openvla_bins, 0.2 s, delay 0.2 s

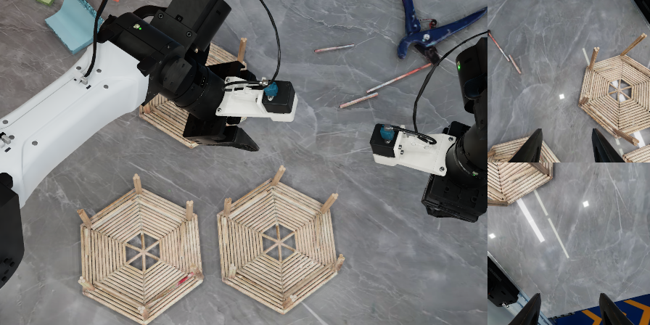R 258 36 783, -5 36 93, 37 -86 35, 60. L 14 -46 805, 62 38 69, -25 93 -29, 49. Camera 875, 5 -35 -94

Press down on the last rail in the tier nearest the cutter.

128 128 128 128 128 128 164 128 128 128 128 128 128 135
